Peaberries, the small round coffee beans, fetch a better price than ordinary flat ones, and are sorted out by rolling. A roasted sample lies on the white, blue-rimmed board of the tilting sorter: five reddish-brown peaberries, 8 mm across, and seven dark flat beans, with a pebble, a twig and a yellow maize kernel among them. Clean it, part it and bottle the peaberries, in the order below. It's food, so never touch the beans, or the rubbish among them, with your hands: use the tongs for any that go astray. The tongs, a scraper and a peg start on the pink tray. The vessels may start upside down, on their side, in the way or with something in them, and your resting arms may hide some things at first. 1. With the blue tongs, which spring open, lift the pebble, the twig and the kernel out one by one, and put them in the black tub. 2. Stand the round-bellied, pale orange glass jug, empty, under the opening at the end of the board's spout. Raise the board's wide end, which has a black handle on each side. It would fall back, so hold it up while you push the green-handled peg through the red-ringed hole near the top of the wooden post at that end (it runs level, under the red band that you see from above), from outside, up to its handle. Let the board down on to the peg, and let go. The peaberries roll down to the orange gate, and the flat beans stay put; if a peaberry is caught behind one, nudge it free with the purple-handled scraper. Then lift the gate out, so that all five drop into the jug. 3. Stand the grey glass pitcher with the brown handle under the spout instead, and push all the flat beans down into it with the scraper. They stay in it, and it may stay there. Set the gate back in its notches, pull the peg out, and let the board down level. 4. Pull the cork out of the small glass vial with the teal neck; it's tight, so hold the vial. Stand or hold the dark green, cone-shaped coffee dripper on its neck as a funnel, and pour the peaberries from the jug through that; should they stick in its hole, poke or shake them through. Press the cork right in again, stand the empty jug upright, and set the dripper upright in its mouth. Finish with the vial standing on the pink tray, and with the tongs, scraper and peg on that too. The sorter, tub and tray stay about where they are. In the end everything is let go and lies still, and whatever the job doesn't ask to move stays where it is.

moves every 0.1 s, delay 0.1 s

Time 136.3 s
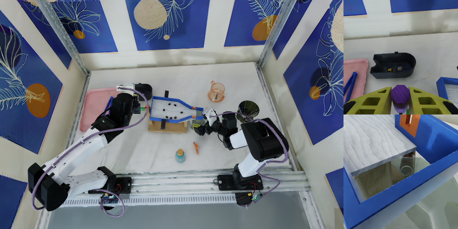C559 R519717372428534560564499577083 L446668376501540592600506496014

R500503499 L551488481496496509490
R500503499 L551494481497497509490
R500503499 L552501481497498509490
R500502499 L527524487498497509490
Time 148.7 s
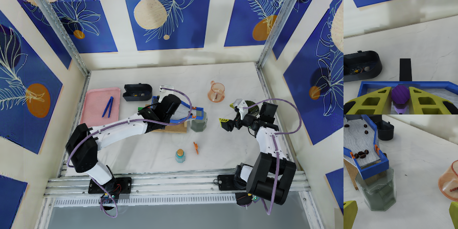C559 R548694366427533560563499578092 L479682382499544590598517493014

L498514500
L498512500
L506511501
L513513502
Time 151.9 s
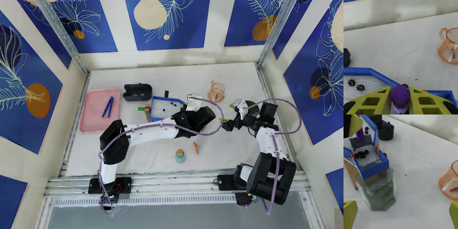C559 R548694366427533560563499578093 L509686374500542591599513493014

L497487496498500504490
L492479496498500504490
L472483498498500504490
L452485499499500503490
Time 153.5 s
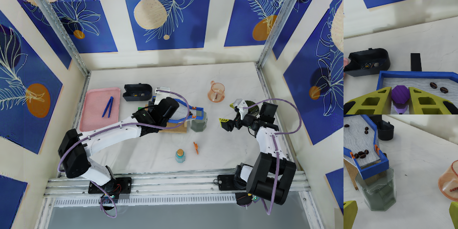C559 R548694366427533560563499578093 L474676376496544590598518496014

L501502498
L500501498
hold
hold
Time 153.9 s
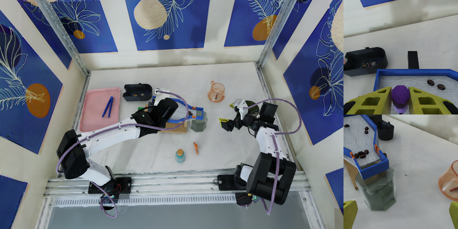C559 R548694366427533560563499578093 L475677375499544590598517493014

hold
hold
hold
L499504503
L498507506
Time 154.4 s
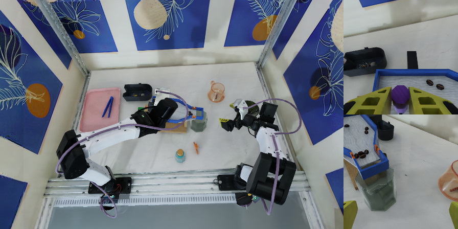C559 R548694366427533560563499578093 L475677375499544590598516493014

L498511505
L499514503
L501514502
L501512502
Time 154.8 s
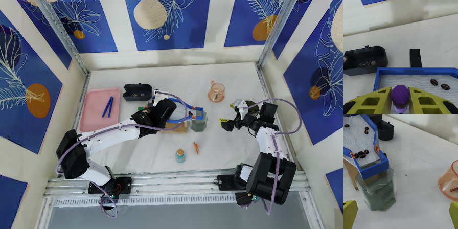C559 R548694366427533560563499578093 L474680376499544590598517493014

L501510502
L501510502
L501510502
L501510502
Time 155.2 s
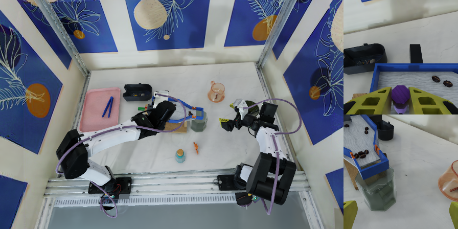C559 R548694366427533560563499578093 L473683376499544590598517493014

L501508502
L501506502
L501505501
L501505501
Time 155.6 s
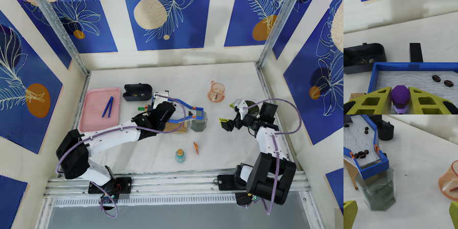C559 R548694366427533560563499578093 L473684376499544590598516493014

L501505501
L501505501
L501505501
L501505501
L501505501
L501505501
L501504501
L500504500
L500504500
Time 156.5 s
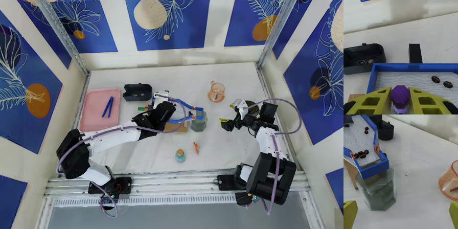C559 R548694366427533560563499578093 L473684376500543590599515493014

L500504500
L500504499
L499504499
L499504499
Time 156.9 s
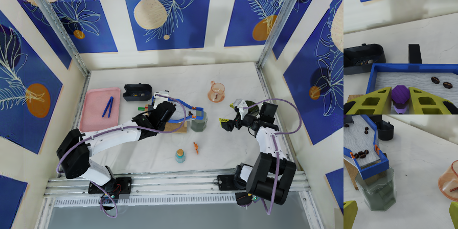C559 R548694366427533560563499578093 L474684376500543590599515493014

L499504499
L499503499
L499503499
L499503499
L499503499
L503504499500500502490
L507504499502500501490
L511504501
L512504503
L513504505
L513504507
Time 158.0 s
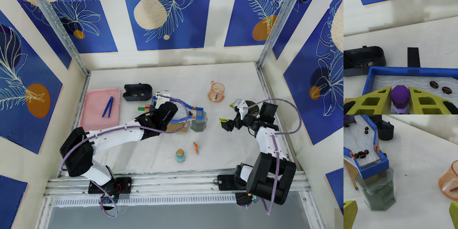C559 R548694366427533560563499578093 L475684378497540591599516496014

L512505508
L512504509
L513504509499503500490
L513504510499503499490
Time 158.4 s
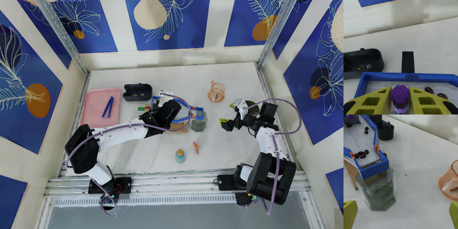C559 R548694366427533560563499578093 L478685380497540592598518496014

L514504510
L515505508
L517505504
L518505501
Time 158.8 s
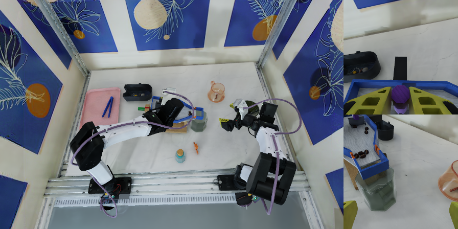C559 R548694366427533560563499578093 L481685383497539592598518496014

L519506499
L519506498
L521507495498502499490
L524507495498503498490
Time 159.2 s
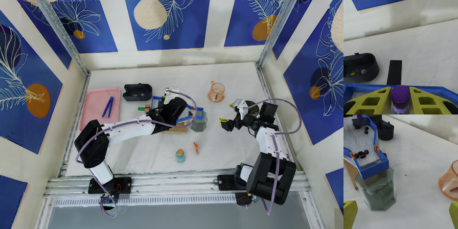C559 R548694366427533560563499578093 L483685384495539592598520497014

L527508495498504496490
L527508495497504495490
L526508495497503495490
L528508495497504495490
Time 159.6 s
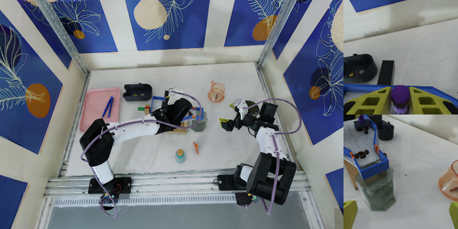C559 R548694366427533560563499578093 L487686384494538592598521498014

L527508493497504495490
L525508491497503496490
L524508489497503496490
L523508487496503496490
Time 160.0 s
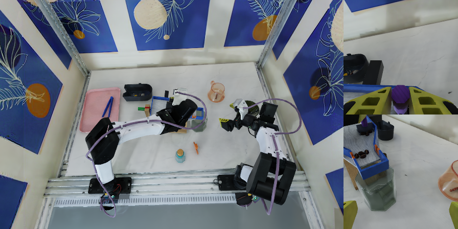C559 R548694366427533560563499578093 L492687384495538593598520498014

L521508485496504497490
L521507484496504498490
L521507484496503499490
L521507484496503500490
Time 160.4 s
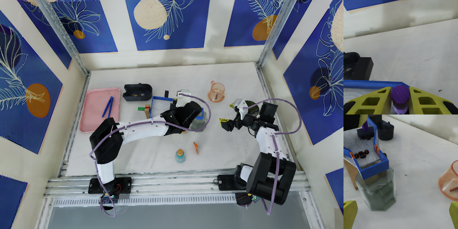C559 R548694366427533560563499578093 L497687382496538592598517497014

L520507484497503499490
L520506484497503499490
L520506484497503499490
L520506485496503499490
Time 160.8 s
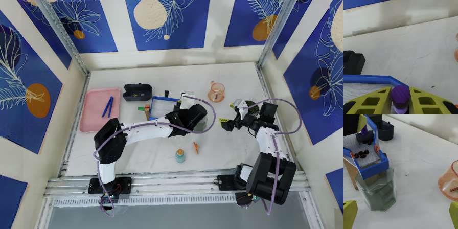C559 R548694366427533560563499578093 L501688379496538592598518497014

L519505485497503498490
L518505486497503498490
L517504486497503498490
L516504487497503499490
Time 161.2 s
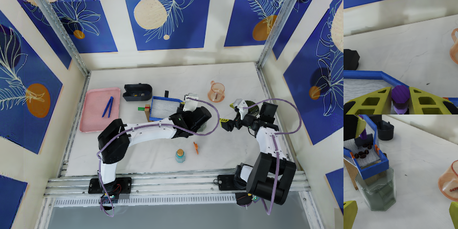C559 R548694366427533560563499578093 L504689377496538592598518497014

L514503489497503499490
L511503490497503499490
L510503491497503498490
L509502491497503498490
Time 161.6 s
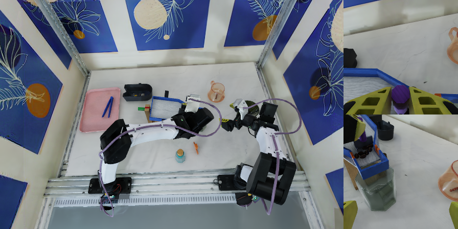C559 R548694366427533560563499578093 L506689376496538592598518497014

L509503492497503499490
L509502492497503499490
L508502493497503499490
L504502495
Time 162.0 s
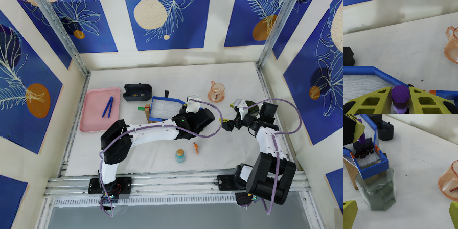C559 R548694366427533560563499578093 L507689375498540592598517495014

L501501498
hold
hold
hold
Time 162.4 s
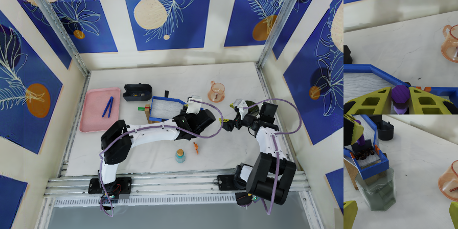C559 R548694366427533560563499578093 L508689374499540592599516494014

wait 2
L500500498
L500500497
L500500497
L500500497
L502501497
L503501497
L505502498
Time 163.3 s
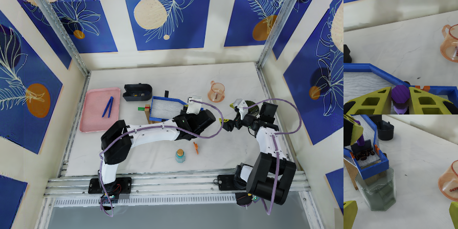C559 R548694366427533560563499578093 L508689373499541591599516494014

L506503499
L507505500
L508506499
L511506499
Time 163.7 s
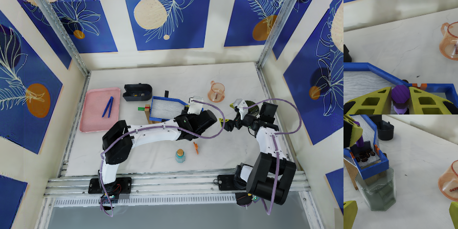C559 R548694366427533560563499578093 L510690373499541591598517493014

L512506499
L513506499
L512506499
L512506500
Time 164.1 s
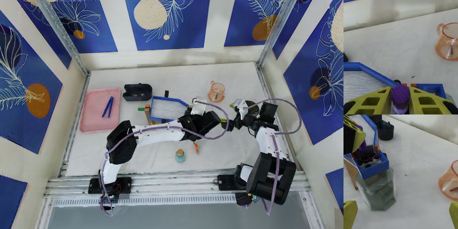C559 R548694366427533560563499578093 L513690372499541591598517493014

L512505500
L512505500
L511504500
L511503500
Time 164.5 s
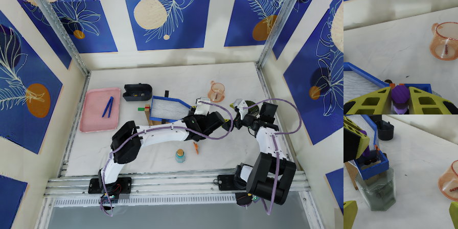C559 R548694366427533560563499578093 L517691372500541591598517493014

L510502500
L507501500
L503501501
hold
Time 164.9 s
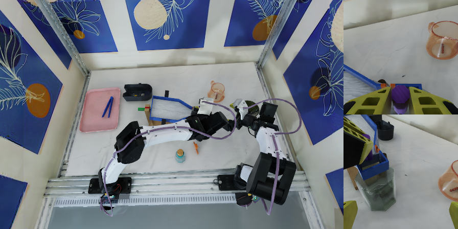C559 R548694366427533560563499578093 L520691372500542591598517492014

hold
hold
hold
hold
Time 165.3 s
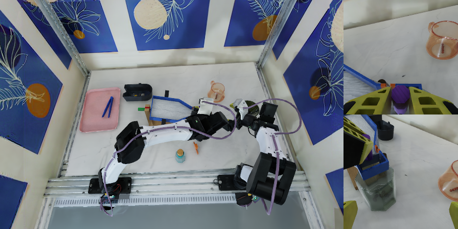C559 R548694366427533560563499578093 L520691372499542591598517493014

hold
hold
hold
hold
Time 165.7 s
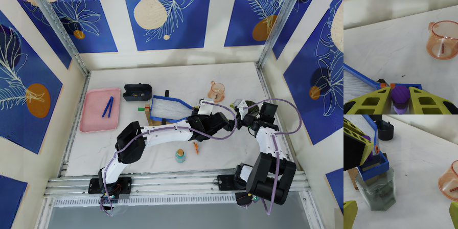C559 R548694366427533560563499578093 L520692372499542591598517493014

hold
L501498501
hold
R500500500500500500460 L501496501
R500500500500500500460 L501494501
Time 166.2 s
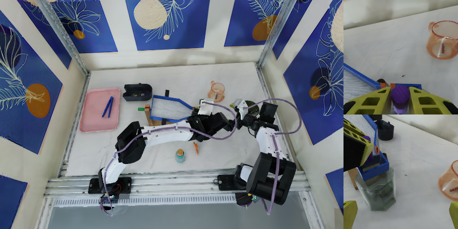C559 R548694366427533560563499578083 L520692372499542591598518493014

R500500500500501500468 L501491500
R500500500500500500487 L501487500
R500500500500500500493 L500480500
L500473500
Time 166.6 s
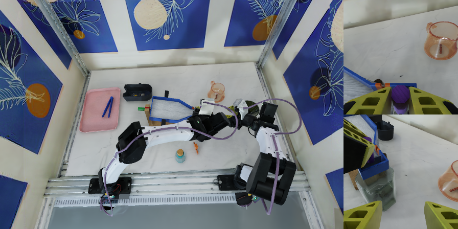C559 R548694366427533560563499578041 L522692372500542591598517493014

L499458500
L498448500
R494500494496503498500 L480444505502497501490
R489500488493506496500 L461446509501496502490
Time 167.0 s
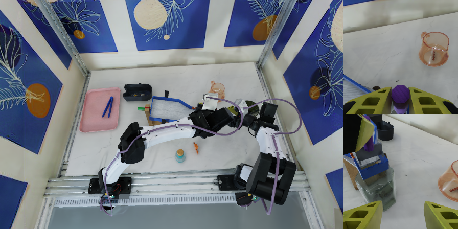C559 R548694366427534560564499577041 L525681372502542591599513492014

R484502482489509494500 L433456517501494503490
R481509477485512494500 L413449522502492501490
R482517477480514495500 L399444528504491497490
R485522477478516494500 L403442529506491493490
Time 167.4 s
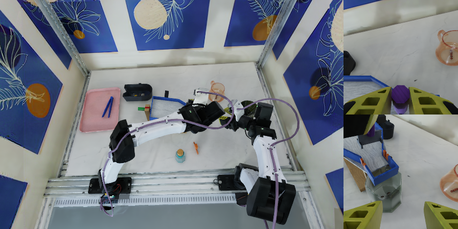C559 R542689361433539563567495574041 L509677375495545589598520496014

R488524478478518494500 L409452527507493492490
R491525479478519493500 L415462525506494493490
R493524480480520492500 L417472525506495494490
R495524482480521491500 L417474525507496494490
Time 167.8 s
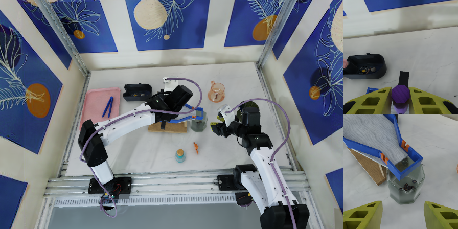C559 R533692353440553560572503569041 L479670384487545588598516506014

R497521484483522490500 L417478524508496494490
R499516486485523490500 L419479524509497493490
R500510489488524490500 L422483523509497493490
R499507491490524491500 L424486523510498494490
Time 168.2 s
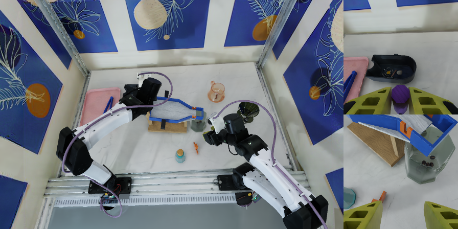C559 R526700344451569553578508561041 L451673392480547586598514515014

R498508492491523491500 L426491523510499495490
R498512492490523490500 L428494523511500495490
R497512492491522490500 L430496523512500496490
R495510492492521491500 L433496523513500496490
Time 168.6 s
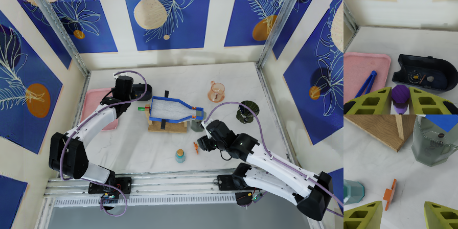C559 R522704337464580548586508550041 L423682399474550583597510524014

R494509491494520492500 L435498525514501497490
R493511490494519492500 L436504527514501499490
R494509491495518493500 L436514528512501500490
R494509493495516493500 L437517527512501501490
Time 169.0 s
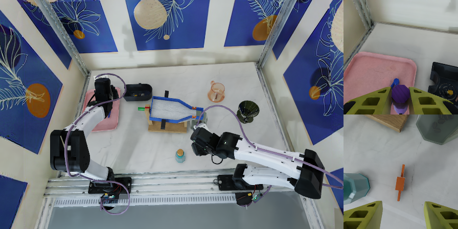C559 R517710331478588541592505538041 L399691405471550582595505531014

R498504498498513494500 L438515527513501501490
R502500502501509496500 L438513527514501502490
R505497504503506497500 L441512527514501503490
R505496505504504496500 L444510527514501504490
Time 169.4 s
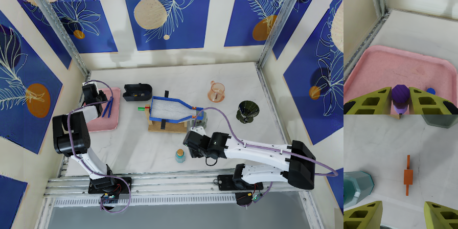C559 R515713329484591537596505529041 L377710411469553579593501536014

R504496505504503496500 L461499525515502505490
R504496505504502496500 L476489523516503507490
R503497505504501497500 L489488515513503507490
R503499503503501497500 L493493509510502506490
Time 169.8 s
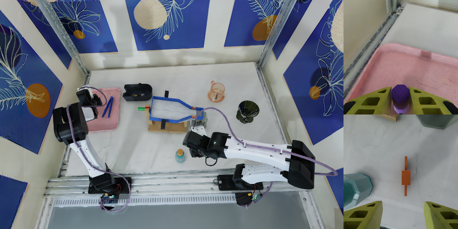C559 R515712329486591539596503527041 L366720415468548581593499537014

R502500502 L494497505507502505490
L495501501504501504490
L496501499502501503490
L496500497
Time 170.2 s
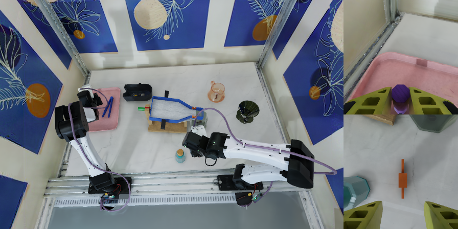C559 R516712330488590542597501526041 L365720418468542585593498536014

L496500496
L497500495
L497500495
L497500495
L498501496
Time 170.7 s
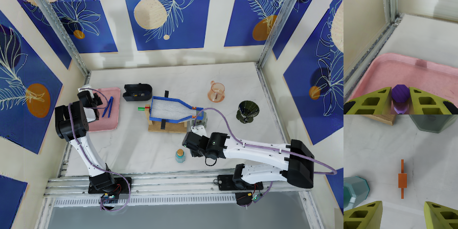C559 R516712330488590542597501526041 L365720418468541585593499536014

L499500497
L499500497
L499500497
L499500498
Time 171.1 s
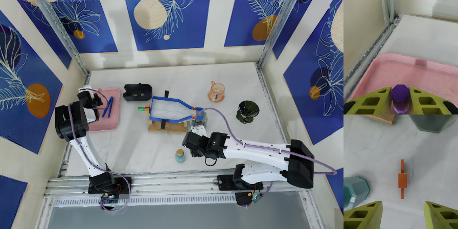C559 R516712330488590542597501526041 L365720418468541586594500535014

L499501498
L499500498
L499500498
L499501498
L499500498
L499501498
L499501498
L499501498
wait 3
R499503501 L499500499500500500531
R499507503 L499500499500500500531
